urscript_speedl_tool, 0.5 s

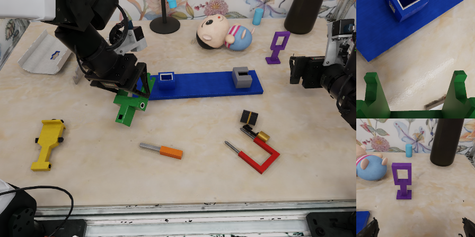R 332 379 498, -1 26 96, 100 -3 2, 93. L -104 383 393, 39 91 13, 84 -30 -45, 72. Camera 481, 0 77 63, 100 1 0

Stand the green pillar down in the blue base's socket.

speedl(in_tool([0.000, 0.000, 0.000, 0.00, 0.00, 0.00]), a=5) # right
rq_move(0) # right
speedl(in_tool([0.075, 0.003, 0.000, -0.33, 0.44, 0.46]), a=5) # left
rq_move(99) # left
